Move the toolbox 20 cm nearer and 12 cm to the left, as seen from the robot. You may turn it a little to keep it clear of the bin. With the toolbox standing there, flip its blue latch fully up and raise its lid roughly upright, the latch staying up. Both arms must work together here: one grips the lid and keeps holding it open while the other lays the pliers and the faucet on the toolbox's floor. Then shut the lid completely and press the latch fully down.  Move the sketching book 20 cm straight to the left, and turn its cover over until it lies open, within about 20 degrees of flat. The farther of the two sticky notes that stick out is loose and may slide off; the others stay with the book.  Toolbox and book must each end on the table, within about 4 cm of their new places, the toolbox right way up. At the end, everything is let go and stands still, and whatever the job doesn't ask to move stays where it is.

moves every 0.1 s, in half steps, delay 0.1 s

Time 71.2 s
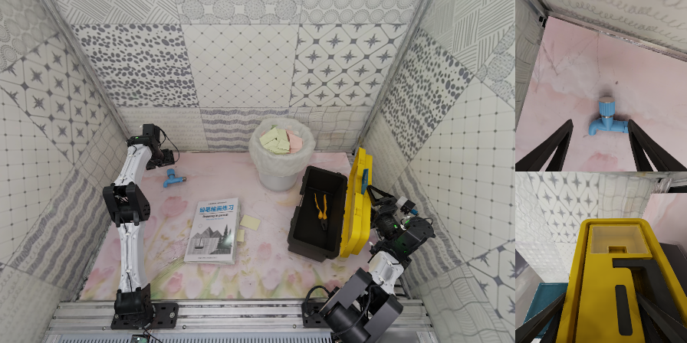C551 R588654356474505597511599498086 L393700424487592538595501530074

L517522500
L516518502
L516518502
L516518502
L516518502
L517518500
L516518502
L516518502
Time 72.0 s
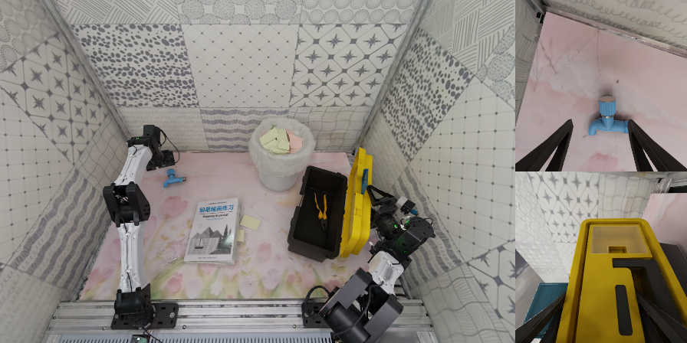C551 R588654356474505597511599498086 L393701424487592537595501530074

L516516502
L517516503
L516516502
L517516503
L516516502
L517544512499498499500
L519572520499494499500
L518572519
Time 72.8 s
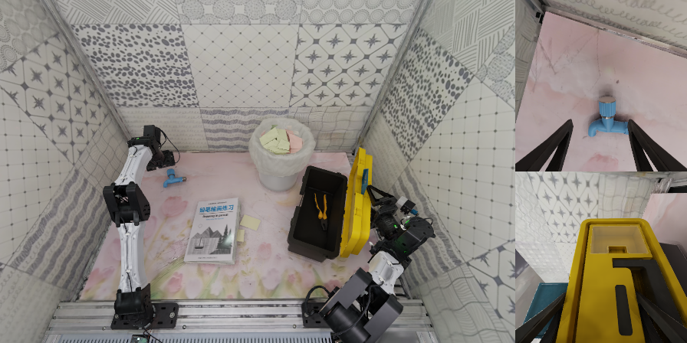C551 R588654356474505597511599498086 L393702424487592538595501530074

L515582522500494500500
L509594521499492501500
L507598516496492501500
L507588516496494501500
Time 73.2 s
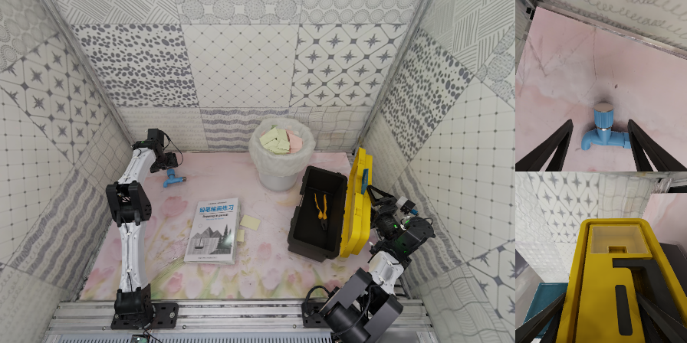C551 R588654356474505597511599498086 L394708427487591540595500532074

L507582510
L508580506
L508572500494498500500
L509566497494498500500
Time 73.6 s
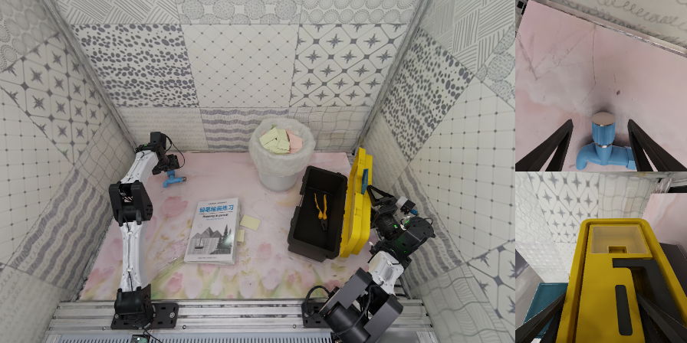C551 R588654356474505597511599498086 L393713429486590541594500533074

L509556497494498500460
L507542502494498500460
L508534503497498500460
L507534502494498500464
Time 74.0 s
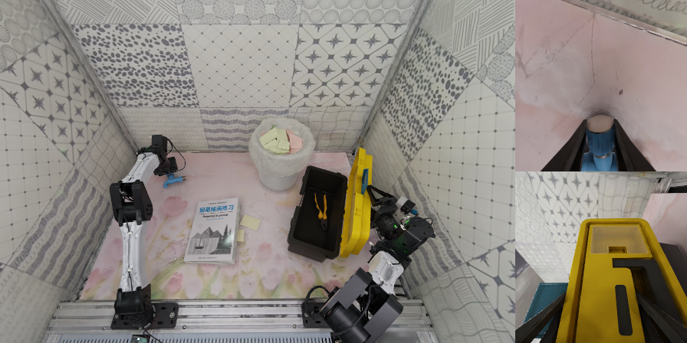C551 R588654356474505597511599498086 L394716428486591540594500533035

L508534500494498500466
L508534500494498500466
L508536500494498500466
L510506502
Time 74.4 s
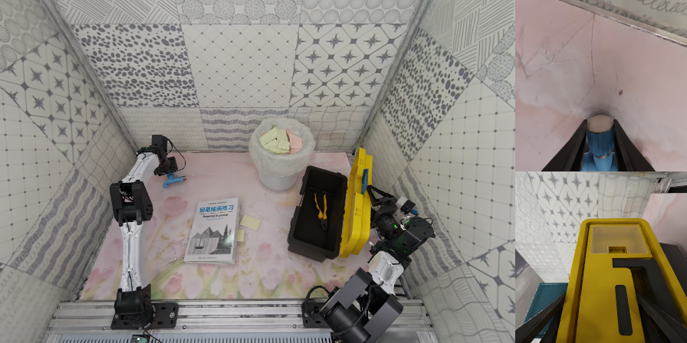C551 R588654356474505597511599498086 L394716429486591540594500533035

L508478503497498500490
L510468502
L516472496
L520482489492498500490
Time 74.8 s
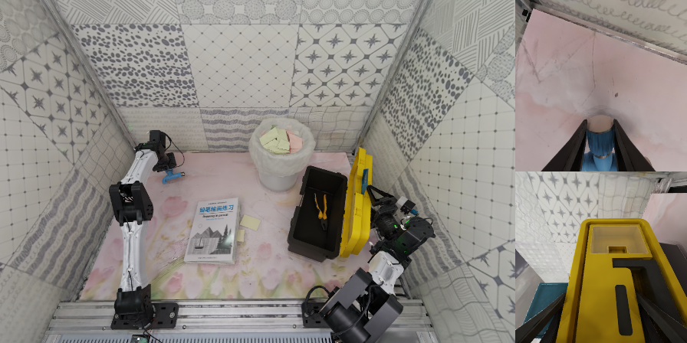C551 R588654356474505597511599498086 L393709430486590542594499533035

L523488489492498500490
L522508488489498500490
L522524485486498500490
L522532485486498500490
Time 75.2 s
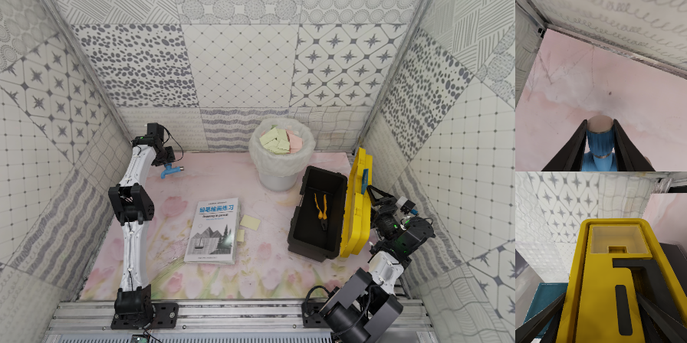C551 R588654356474505597511599498086 L395700431486589544594499533035

L522532485486498500490
L520526489489498500490
L520522492492498500490
L519524491492498500490
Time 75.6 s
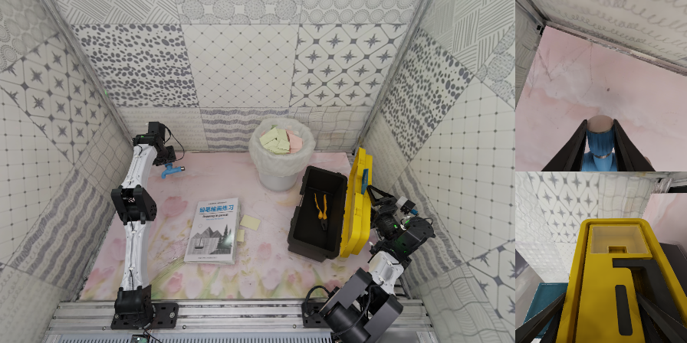C551 R588654356474505597511599498086 L397698429486589543595499533035

L519526491490498498490
L516526493492498500490
L513524496494498500490
L511532498492498500490
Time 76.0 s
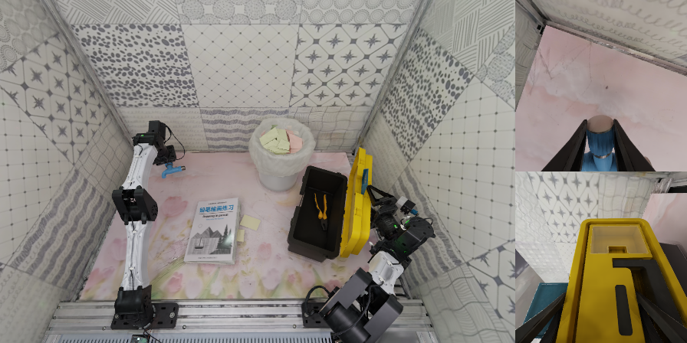C551 R588654356474505597511599498086 L398697429486590542595499532035

L511538498492498500490
L511538498492498500490
L511538498492498500490
L511538498492498500490
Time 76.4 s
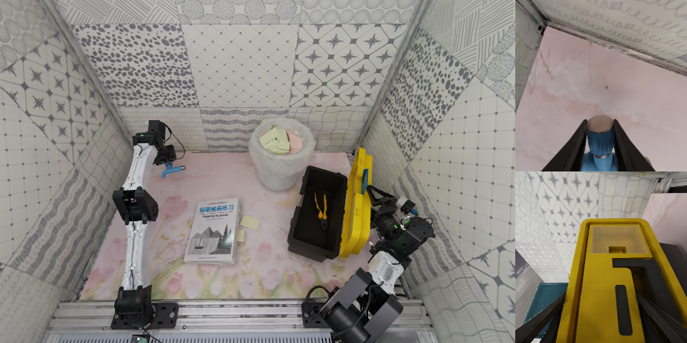C551 R588654356474505597511599498086 L398697428486590542595499532035

L511536500492498500490
L511536500494498500490
L511536500494498500490
L511538500494498500490
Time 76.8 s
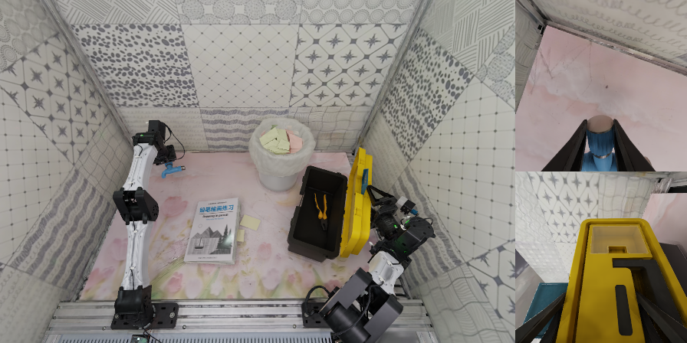C551 R588654356474505597511599498086 L398697428486590542595499532035

L511538500494498500490
L510534499494500500490
L507524499
L504520499
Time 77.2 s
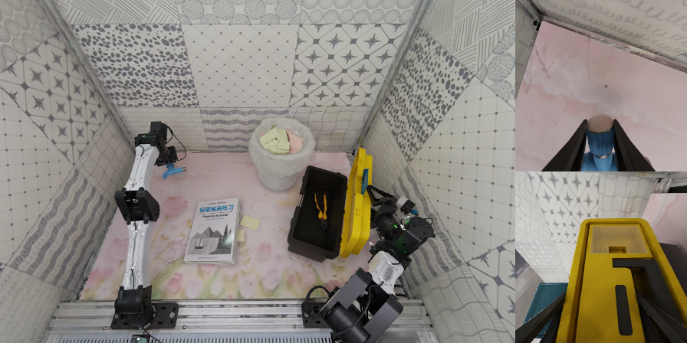C551 R588654356474505597511599498086 L398699428486591540595500533035

L506518500
L506520500
L506520500
L506518500
L504510502
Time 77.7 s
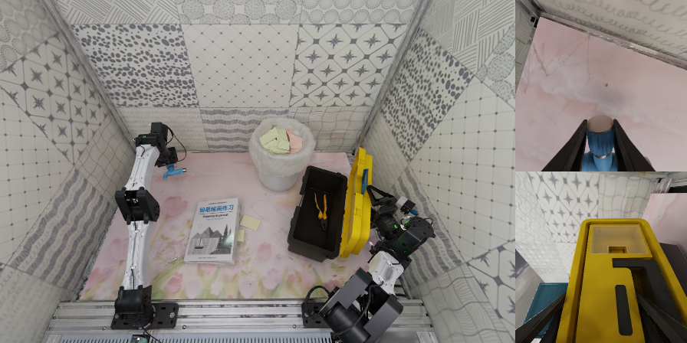C551 R588654356474505597511599498086 L399701428487591539595500533035

L504500504
L504484507
L504464513510498502490
L504464510510498502490
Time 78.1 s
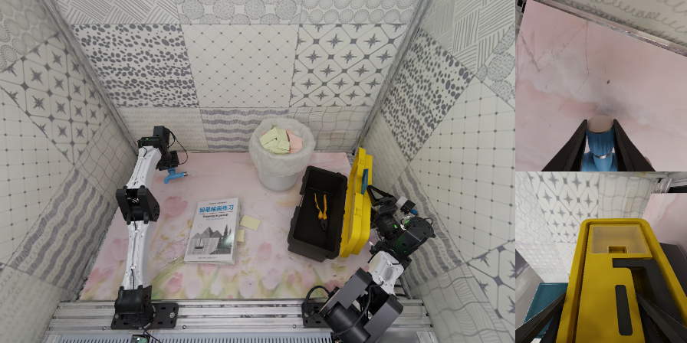C551 R588654356474505597511599498086 L399706427487593535595501532035

L504468510508498500490
L504488502
L506498497
L506502497
